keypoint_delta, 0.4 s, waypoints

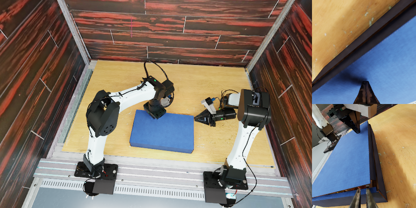R 227 805 433, -97 25 -4, 7 43 90, 9. L 1 787 434, 0 100 -3, 68 -2 -74, 0. Camera 883, 1 84 55, 100 -1 0

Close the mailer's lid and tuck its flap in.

R508491517501509511500496506 L497518501498500502498500502
